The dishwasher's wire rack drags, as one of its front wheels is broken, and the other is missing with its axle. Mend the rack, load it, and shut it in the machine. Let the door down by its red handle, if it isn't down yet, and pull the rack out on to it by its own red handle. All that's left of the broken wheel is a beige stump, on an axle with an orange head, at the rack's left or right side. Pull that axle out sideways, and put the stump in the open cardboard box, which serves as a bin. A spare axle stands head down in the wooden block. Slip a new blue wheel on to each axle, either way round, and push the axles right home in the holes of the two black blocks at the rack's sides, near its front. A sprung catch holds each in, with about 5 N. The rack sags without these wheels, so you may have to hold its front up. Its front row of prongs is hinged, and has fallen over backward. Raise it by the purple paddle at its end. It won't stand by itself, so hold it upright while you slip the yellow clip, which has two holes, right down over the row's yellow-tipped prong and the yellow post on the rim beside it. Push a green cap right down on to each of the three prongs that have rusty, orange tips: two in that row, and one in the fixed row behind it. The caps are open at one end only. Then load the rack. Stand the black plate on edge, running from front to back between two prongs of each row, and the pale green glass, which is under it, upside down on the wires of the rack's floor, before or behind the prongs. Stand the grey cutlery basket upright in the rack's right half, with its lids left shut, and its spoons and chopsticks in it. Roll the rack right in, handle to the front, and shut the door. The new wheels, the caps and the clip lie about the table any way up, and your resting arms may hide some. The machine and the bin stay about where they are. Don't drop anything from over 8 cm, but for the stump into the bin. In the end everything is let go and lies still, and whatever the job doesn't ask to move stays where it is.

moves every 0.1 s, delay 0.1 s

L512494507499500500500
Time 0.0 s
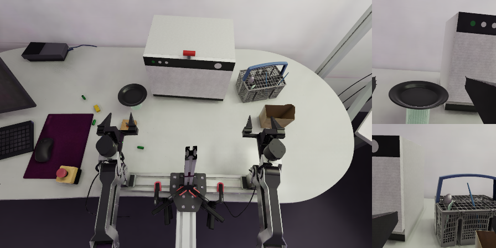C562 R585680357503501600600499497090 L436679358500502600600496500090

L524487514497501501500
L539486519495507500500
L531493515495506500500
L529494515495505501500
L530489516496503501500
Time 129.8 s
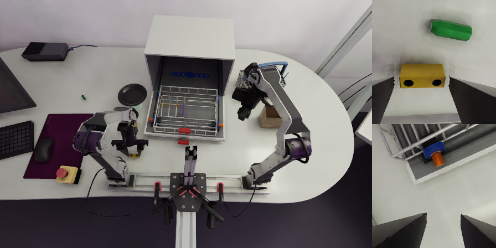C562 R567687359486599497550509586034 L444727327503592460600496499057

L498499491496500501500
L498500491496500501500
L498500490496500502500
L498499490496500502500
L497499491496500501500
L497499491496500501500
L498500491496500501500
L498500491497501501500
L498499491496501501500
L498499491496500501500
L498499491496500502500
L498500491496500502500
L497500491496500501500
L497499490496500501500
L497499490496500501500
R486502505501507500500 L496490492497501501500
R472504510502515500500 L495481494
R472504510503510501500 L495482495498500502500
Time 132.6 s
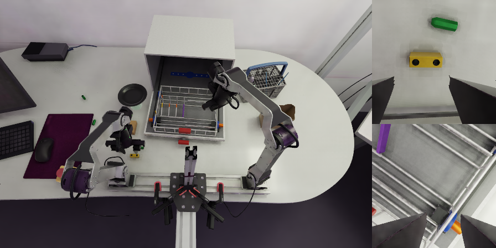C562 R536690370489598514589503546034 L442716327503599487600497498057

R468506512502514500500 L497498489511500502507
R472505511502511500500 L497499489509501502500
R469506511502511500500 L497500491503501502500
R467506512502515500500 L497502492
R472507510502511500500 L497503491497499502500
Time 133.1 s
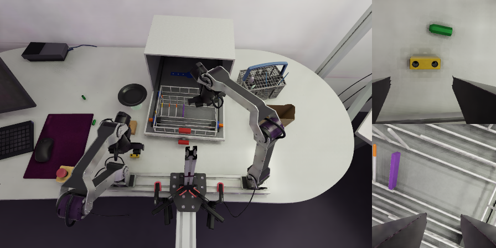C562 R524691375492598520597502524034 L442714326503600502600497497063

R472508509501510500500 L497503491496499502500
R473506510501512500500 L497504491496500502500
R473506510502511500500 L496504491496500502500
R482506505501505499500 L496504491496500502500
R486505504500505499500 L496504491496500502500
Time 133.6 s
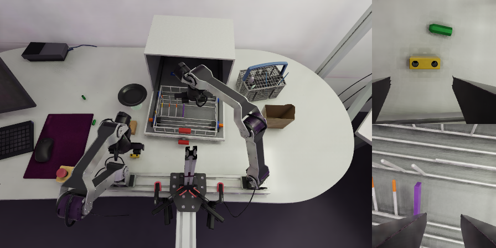C562 R510693379496597525600503505034 L443714326503600502600497497063

R487504504500506500500 L497503491496500502500
R486504505501506500500 L497503491496500502500
R488505503500505499500 L497504492496500502500
R490505502500504499500 L496504492496500502500
R491504503500503500500 L496503491496500502500
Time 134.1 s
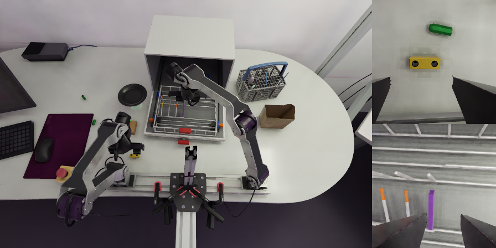C562 R506694382499596526600503494034 L443714326503600502600497497063

R491504502500503500500 L497503491496500502500
R492504502500503500500 L497503492496500502500
R493504502500503499500 L496503492496500502500
R496504501 L496503492496500502500
R497503500 L497503492497500502500
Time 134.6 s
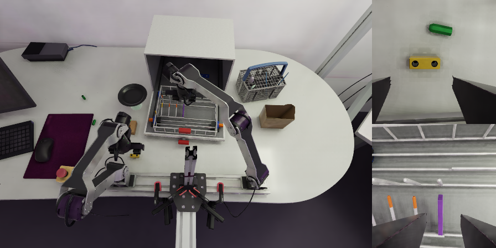C562 R502694383500596527599503490034 L443714326503600502600497497063

R499503499 L497503491497500502500
R499502499 L496503491496500502500
R500503499 L496504491496499502500
R500503499 L496504492496499502500
R500503499 L497503492496500502500
R499502500 L497503491496500502500
L497503491496500502500
R500503500 L496503492496500502500
R500503499 L496503492496499502500
R500503499 L496503492496499502500
R500503499 L497503492497500502500
R500502500 L498515494496499502500
R499502500 L498525495496499502500
R499502500 L498526493495499503500
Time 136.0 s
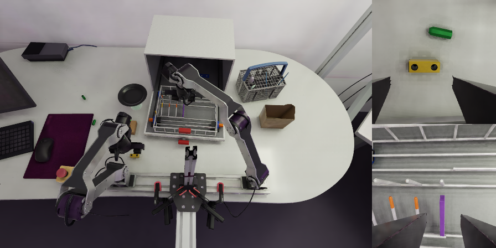C562 R502694383500596527599503490034 L443717328503600504600497498063

R500503499 L498523490494499503500
R500503499 L497520491495500502500
R500503499 L497518490495499502500
R500502499 L497515489495499502500
R500503499 L497511490495500502500
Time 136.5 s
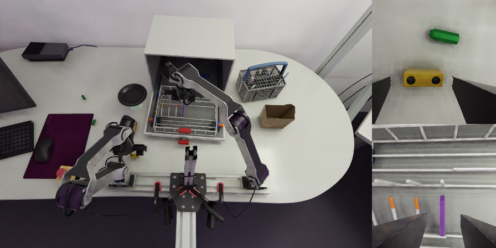C562 R502694383500596527599503490034 L443724328502600502600498499063

R500502500 L496510490495500502500
R499502500 L496511490496500502500
L496512489496500502500
R500503499 L496512489495500502500
R500503499 L496510489495499502500
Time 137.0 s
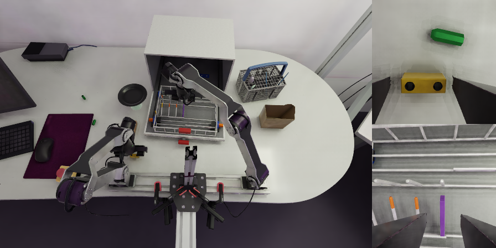C562 R502694383500596527599503490034 L443727329502600502600498499063

R500503499 L497507489496500502460
R500502499 L497505489496500502460
R500502499 L497504490496500502460
R499502500 L496503491496499502460
R499502500 L496503491496499502460
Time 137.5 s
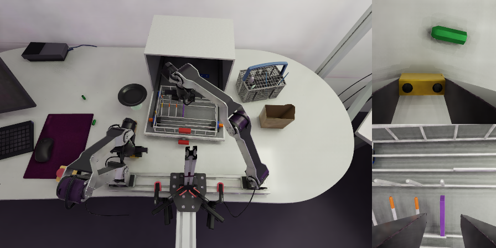C562 R502694383500596527599503490034 L443729328502600502600498499042

R500502499 L496503491496500502460
R500503499 L497503491496500502490
R500503499 L497503491496499502490
R500502499 L496503491496499502490
R500502500 L496503491496500502490
R499502500 L496503491497500502490
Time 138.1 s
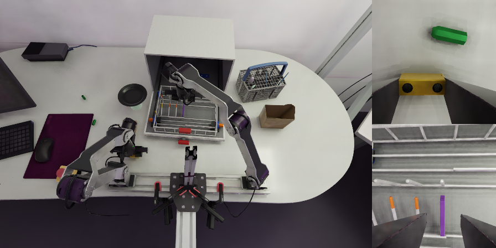C562 R502694383500596527599503490034 L443729328502600501600498499042

R499502500 L496503490497500502490
R500503499 L496503490496500502490
R500503499 L496504490496500502490
R500502499 L496504490496500502490
R499502499 L496503490496500502490
R500503499 L496503490496500502490
R500502499 L496503490496500502490
R500502500 L497503491496500502490
R499514502 L497503491496500502490
R499525503 L497503492497500502490
R500526502 L497503493497500502490
R501524501 L497503493497500501490
R500520502 L497503492497500501490
R501519501 L497503492497500502490
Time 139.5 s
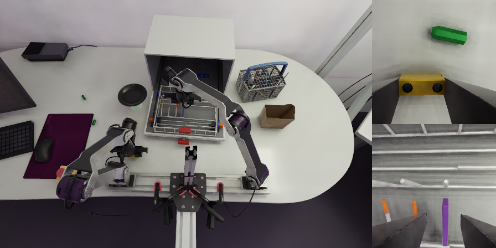C562 R501702384499596528599504490034 L443729328502600501600498498042

R501517501 L497503492497500502490
R501513501 L497503492497499501490
R501511501 L497503492497499501490
R501511502 L497503492497500501490
R501512502 L497503492497500502490
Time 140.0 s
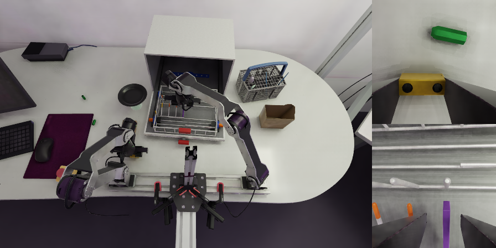C562 R501706384499596527599504490034 L443729328502600501600498498042

R501513502 L497503492497500502490
R501511501 L497503492497500501490
R501508500498499499495 L497503492497499501490
R501505500499499499495 L497503492497499501490
R501504500499499499495 L497503492497500502490
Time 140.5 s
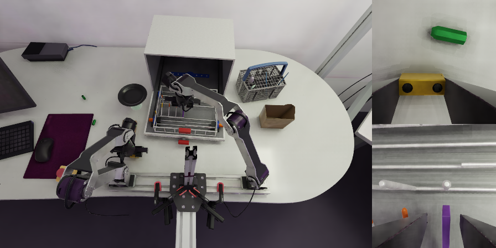C562 R501709385500596527599503490030 L443729328502600501600498498042

R500503500499499500495 L497503492497500502490
R500503500499500500495 L497503492497500501490
R501503500499500499495 L497503492497499501490
R501504500499500499495 L497503492497499501490
R500503500499500500495 L497503492497500502490
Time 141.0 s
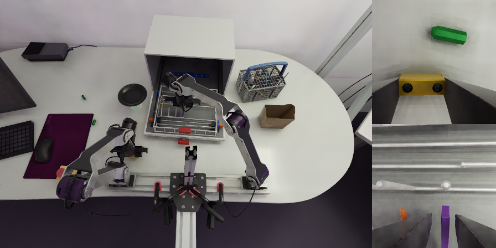C562 R501709385500596527599503490023 L443729328502600501600498498042

R500503499499500500495 L497503492497500502490
R501503500500500500495 L497503492497500501490
R501503500500500500495 L497503493497499501490
R500502500500500500495 L497503492497499501490
R500503500499499499495 L497503492497499502490
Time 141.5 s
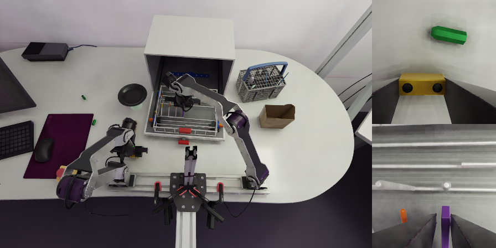C562 R501710385500596527599503490014 L443729328502600501600498498042

R500503500499499499495 L497503492497499502490
R500502500500500500495 L497503492497500501490
R500502500500500500495 L497503492497500501490
R499502500500500500495 L497503492497500502490
R499502500500499500495 L497503492497499502490
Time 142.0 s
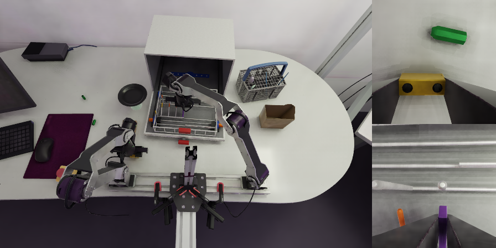C562 R502710385501597526599502490007 L443729328502600501600498498042

R499502500500499500495 L497503492497499501490
R499502500500500500509 L497503493497499501490
R499502500 L497503493497500502490
L497503492497500502490
L497503492497500501490
